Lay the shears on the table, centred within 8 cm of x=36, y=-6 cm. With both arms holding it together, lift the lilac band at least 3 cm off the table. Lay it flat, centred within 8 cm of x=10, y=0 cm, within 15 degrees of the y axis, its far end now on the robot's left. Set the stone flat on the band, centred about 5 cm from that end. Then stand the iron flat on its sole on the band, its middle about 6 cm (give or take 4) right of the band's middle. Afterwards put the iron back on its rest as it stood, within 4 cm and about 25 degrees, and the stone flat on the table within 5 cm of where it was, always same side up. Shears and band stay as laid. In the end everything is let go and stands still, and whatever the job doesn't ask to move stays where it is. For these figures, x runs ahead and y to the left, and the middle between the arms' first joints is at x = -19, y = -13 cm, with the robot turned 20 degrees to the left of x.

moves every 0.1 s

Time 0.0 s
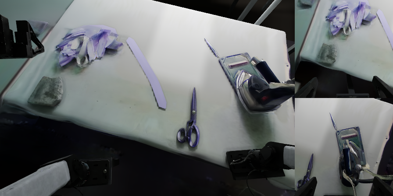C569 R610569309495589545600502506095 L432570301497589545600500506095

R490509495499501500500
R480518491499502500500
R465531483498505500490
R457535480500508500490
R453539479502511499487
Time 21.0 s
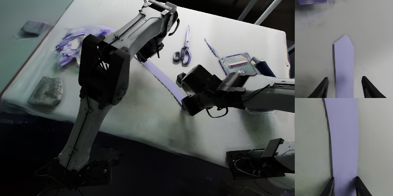C569 R547642292487598518586502551036 L503636347478595521574502567058

L501509498500499499495
L503507499501498499495
L504505500
L503507500
L503509499
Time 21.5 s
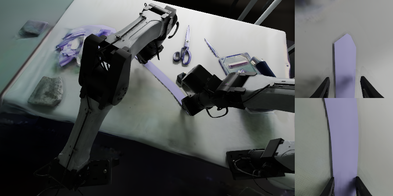C569 R547642292487598518586502551036 L504638347478595521573501569054

L502510499
L502510499
L503511500
L502511499
L502511500
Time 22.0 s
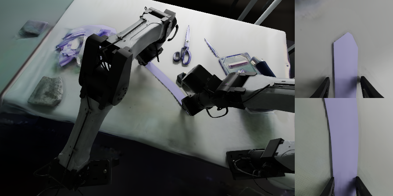C569 R547642292487598518586502551036 L504641347478595521573501569054

L502513499
L502513499
L500500500
L500500500500500500500
hold
hold
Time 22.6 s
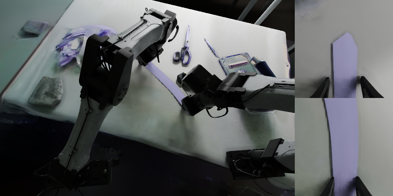C569 R547642292487598518586502551036 L504642347478595522573501569054

L501501500500500500460
L501502500500500500460
L501502500500500500465
L501502501500500499464
L501502500500500499464
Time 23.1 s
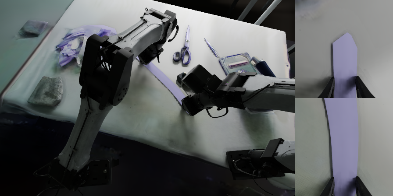C569 R547642292488598518586502551036 L504642347477595522573501569037

L501502500
L501502500
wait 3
L501502499
hold
R500490500 L500491499
R500480500 L500481499
R500467501500498500490 L499467498500498500490
R499457503500497501490 L496454497501497500490
R501460504500493501490 L489456492501492501490
R503466504499488501490 L482463485500488502490
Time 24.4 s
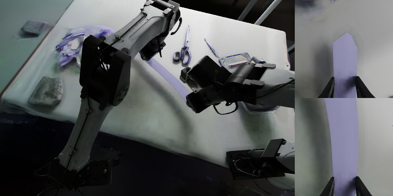C569 R549633292490598517585500552036 L505634346479595522572500569037

R504474506500483502490 L475469479500483502490
R503478509501479502490 L470469476502479502490
R502484512502477503490 L467473472502477503490
R501488515502476503490 L467476472503476503490
R500492517502476503490 L470480473503476502490
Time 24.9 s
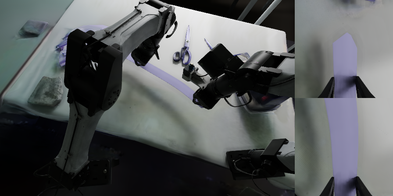C569 R553628293486598511572502569036 L499630337475596514556503583037

R499495517502476503490 L471483473504476502490
R497501518503478503490 L474489476504478502490
R495508517502480503490 L476496479504480502490
R494518515502484503490 L481506485504484502490
R493526514502487503490 L483514489504487502490
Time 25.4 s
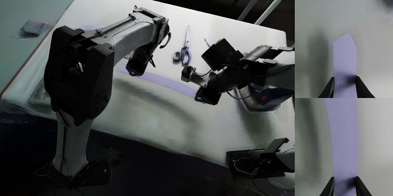C569 R555632297484599507553503585036 L492634326471595507533504594037

R493529511502491503490 L487515496504491502490
R493528509503495504490 L490513500504494502490
R493522508503497504490 L492507504504496501490
R493519507502498503490 L493506505503497501490
R494513506501498503490 L494502504502497501490
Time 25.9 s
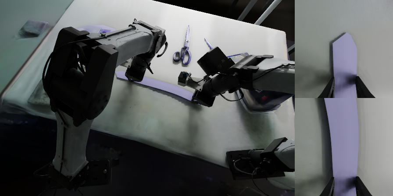C569 R555640299482598508548501587036 L490641324469595507529502596037

R495508504 L495499504
R496506502500499502520 L497498502501498500519
R496505501499499502520 L497498501501498500519
R496505501499499502518 L497498501501498500518
R496504501 L496498499
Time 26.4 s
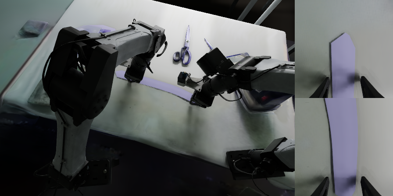C569 R555641300482598509548501588054 L490641326470595509527500596055

R496503501 L496497498
R496501501 L497497497
R497501501 L498497497
L498497497
L498497497
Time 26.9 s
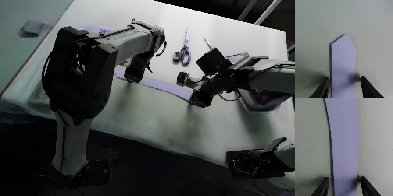C569 R554642300480598508548502588054 L489641326470595509526500596055

L498497497
L498497498
L499498499
L500497499
L500497500
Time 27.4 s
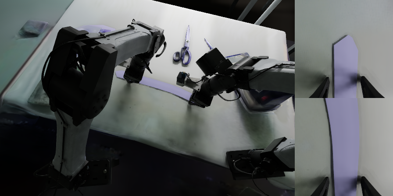C569 R554642300480598508547503588054 L489641325469595507526501596055

L500497501
L500497501
L500497501
L501497501
L501497501
L501498502
L501498502
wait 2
R500491500 L501490501
R500482500 L501481501
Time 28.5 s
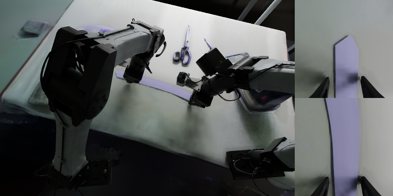C569 R554642299481598507547503588054 L488641324469595507526502596055

R500471500 L501468502
R498460502 L501458503
R506448506503505501500 L481460501499510499510
R516441507503510501500 L460466496497520499510
R533437510503520501500 L434476492495532499519
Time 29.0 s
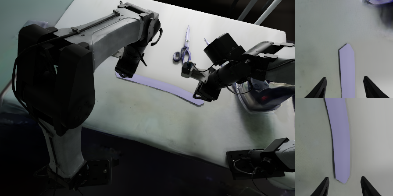C569 R554630302480597509550502587054 L484627324471595510532500595064

R545434511503527501500 L424483495495540498514
R553435512503532501500 L425490501496548496521
R555437511502534500500 L430493507497553494515
R561445509501534500500 L432498510497554494511
R566453508500534499500 L432501512498554494500
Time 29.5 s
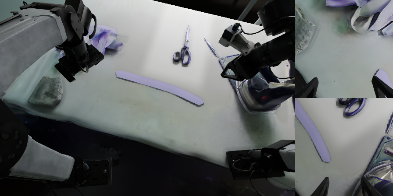C569 R576604311483596523581500558054 L444620318480597513573505569094

R572468505497532498500 L432505514498553494500
R573477503496528498500 L432507514499553495500
R567487501496524498500 L438508514500550495500
R560495501495520498500 L443509518501547495500
R546502500496514498500 L458516520501540495500
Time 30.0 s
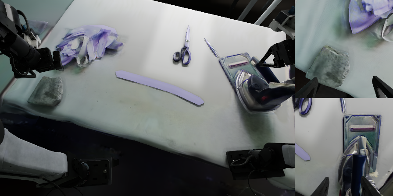C569 R603598314493597524597501524054 L416620316491599514595504531094

R537505500497510497500 L470522518501533496500
R521507498499505497500 L488526514502523496500
R511509497 L497526515503515497500
R504508498 L502520516504509497500
R503503499 L502517514504505497500
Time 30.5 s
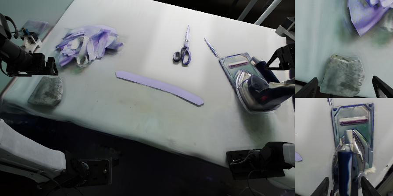C569 R611602313495598519599502516054 L408626317497599513600502505094

R502498502503499498500 L502515512503503497500
R502497502503499498500 L502514511503502497500
R502497501 L501513511502502497500
R502497500 L502513511502502497500
R502497500 L501511509502501498500
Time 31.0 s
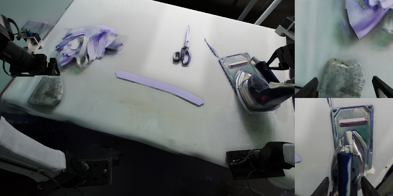C569 R612602314496598521599501517054 L408629319499599514600501504094

R501497499 L500505507
R501497500 L500501504
hold
hold
hold
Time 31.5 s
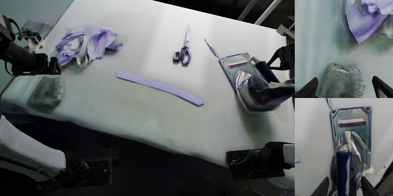C569 R612601313497597522599499517054 L408630320500599517600500503094

hold
R500503499497500500500 L500502499497500500500
R500506498495501500500 L500505499495500500500
R500506497495501500500 L500505499495500500500
R500509496493501500500 L499503500495500501500
R500510496491501500500 L497499501496500502500
R499510496491501500500 L497498502496500502500
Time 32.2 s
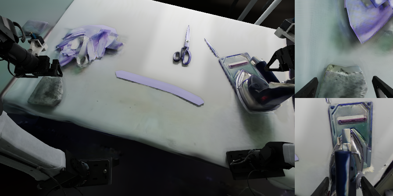C569 R612604313498599517599499516054 L408633320501599512600499503094

R499510496491502500495 L498500501497500502500
R499507496491502499495 L499503500
R498506497492502499500 L499503500
R498506498493502500500 L499505499
R498506497494502500500 L499507499
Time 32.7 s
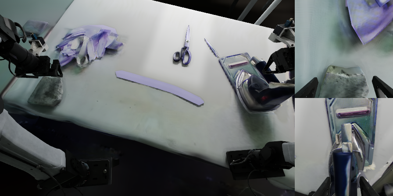C569 R613607312499600510599500516050 L408634320501599510600499503094

R498504498495502500500 L499508499
R498506498496501500500 L499509499
R498508498496501500500 L499509499
R498509498496501500500 L499509499
R498512496496501501500 L499509498
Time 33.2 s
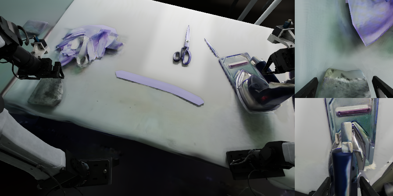C569 R613608311499600508599500516050 L408637320501599510600499503094

R497515496496501501500 L499509497
R497514497497501501500 L499508497
R498513498 L498507496
R498512499 L498506495
R498511499 L498505494
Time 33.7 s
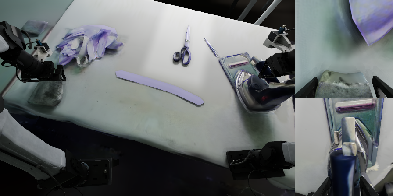C569 R613612310499600506599500516050 L408640318501600510600498503094

R499507500 L498504494
R499505500 L498503492
R499504499 L499501492
R498504498 L499498493
R498504498 L500497493
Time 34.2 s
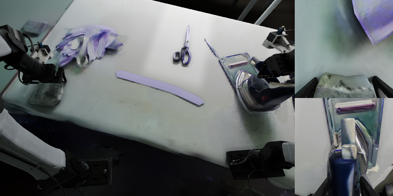C569 R613613311499600507599500516050 L408642318500599510600500502094

R499503498 L500497494
R498503498 L500497494
R498503498 L500497494
R499503498 L500497494
R499502499 L500497494
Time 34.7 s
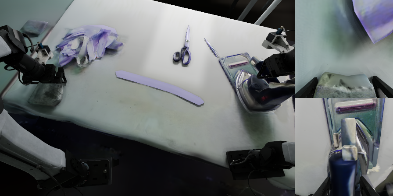C569 R612613311499600506599500515050 L408642317500599510600500502094

L500497495
L500497496
L501497498
L501497499
L501497500
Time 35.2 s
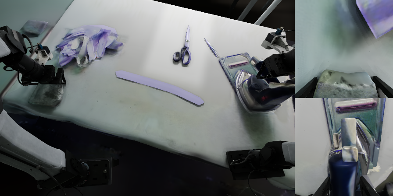C569 R612614311499600506599500515050 L408642316499600509600500503094

L501498500
L501498501
L500498501
L500499502
L500499502
L500499502
L500499502
L500499502
L500499502
L500500502
L500500502
L500500503
L500500503
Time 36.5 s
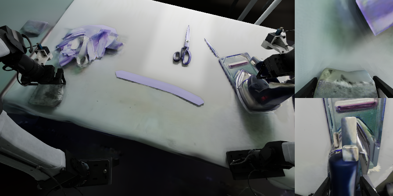C569 R612614310499600506599500515050 L408641315500600508600500503094

L500500502501500500460
L499500502501500500460
L499500502501500500460
L500500502501500500460
L500500502501500500460
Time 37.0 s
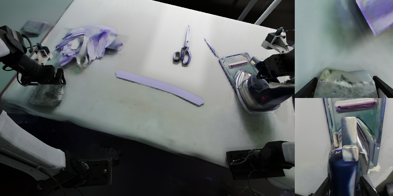C569 R612614310499600505599500515050 L408641315500600508600500503094

L500491501
L499481499
L500467498
L500453496
L512443502
L524438510503501503490
L546449517504501503490
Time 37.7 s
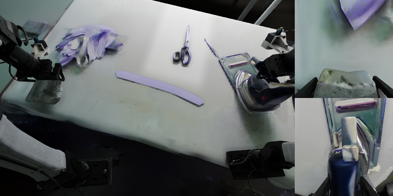C569 R612614310499600505599500515050 L411633315502600507600498503094

L565463520502502503490
L573475519
L571479519501498502490
L566479523502496503490
L565481526503495503490
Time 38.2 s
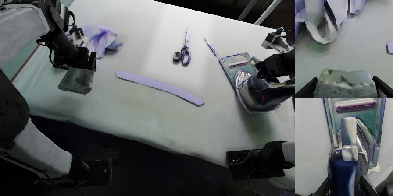C569 R612614310499600506599500515050 L447625324504600508600497494094

L564487527502494503490
L565494525501495503490
L565497523500495503490
L563496522500495503490
L553497521501495503490
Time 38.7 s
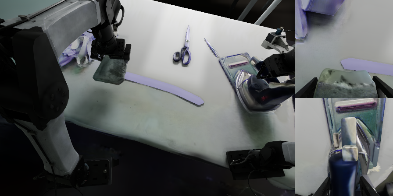C569 R612613310499600506599500515050 L477626334504600508600497492094

L543500518501495503490
L523511511501495503490
L506521506500496504490
L495524504501496504490
L492524505502497504490
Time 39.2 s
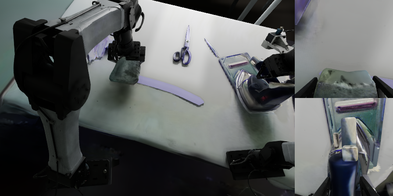C569 R612613310499600506599500515050 L487633336503600506600498495094

L494521507503498503490
L496518509503499502490
L497514510504499501490
L496513509504499501490
L496508507503499502490
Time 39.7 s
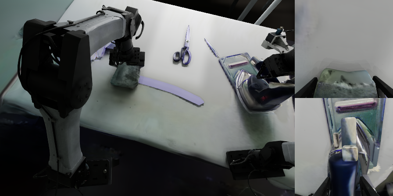C569 R612613310499600506599500515050 L487640336502600507600498496094

L495505506
L495505505502499502514
L495505505
L495505505
L495505504
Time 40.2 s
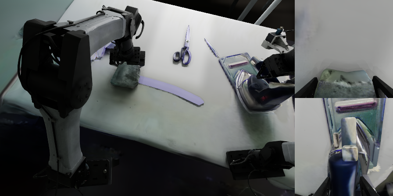C569 R612613310499600506599500515050 L487640337503600509600498496094

L494505502
L494504501
L495504501
L497503500
L497503500
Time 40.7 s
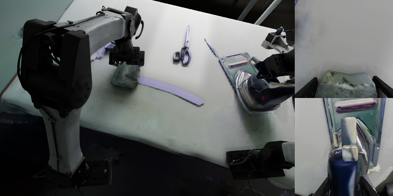C569 R612613310499600506599500515050 L486640338502599510600499496094

L498503499
L498503499
L498503499
L498503499
L498503499
L498503499
L498503499
L498503499
L498502499
L498502499
L498502499
L498502499
L498502499
L498502499
L498502499
L499502499
L499501499
L499501498
L499500498
L499500498
R500500500500500500460 L500500501
R500500500500500500460 L501500505
R501495495500500500469 L502500508
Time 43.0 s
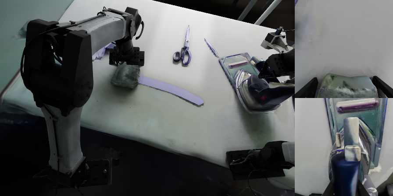C569 R612614310498600506599501515031 L486642338500600509600500497094

R503489490500500499470 L503498510
R504484484502500500469 L503496508
R504479478504500500490 L504496508
R503475474507500500490 L504496507
R504472472509500500490 L504496507
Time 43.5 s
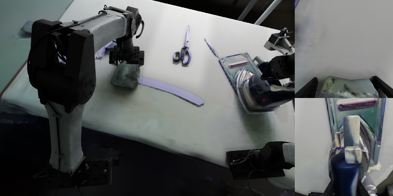C569 R612612307497600508599501515032 L486642339499600507600501497094

R503470477508500500490 L504496507502501498500
R502469484508500500490 L504496507502501498500
R501466491508500500490 L504496506502501498500
R501463494510500500490 L505496505502501498500
R501458496511500500490 L505496504
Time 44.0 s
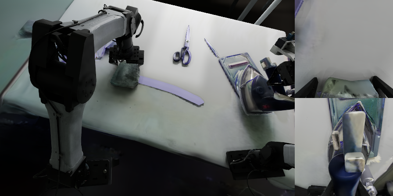C569 R613609301497600506599502516032 L485642340499600507600501497094

R501453498512501500490 L505496504
R499449502514501500490 L505497503
R497445507516501500490 L505496503
R489445510518501499490 L505497502
R482447511519502498490 L505497502
